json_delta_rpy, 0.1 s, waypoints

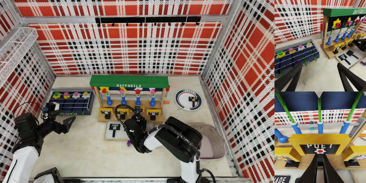R 352 -67 93, 95 -4 -30, -5 -100 -3, 13. L 293 289 190, 82 -45 -35, -48 -88 1, 92. Camera -130 -72 877, 64 1 -77, 0 -100 -1

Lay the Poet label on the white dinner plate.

{"right": {"position": {"x": -0.4, "y": -3.1, "z": 10.6}, "rotation": {"roll": 0.7, "pitch": -0.8, "yaw": -0.3}, "grip": 0.00}, "left": {"position": {"x": 0.2, "y": -0.8, "z": -0.6}, "rotation": {"roll": 0.0, "pitch": 0.0, "yaw": 0.8}, "grip": 1.00}}
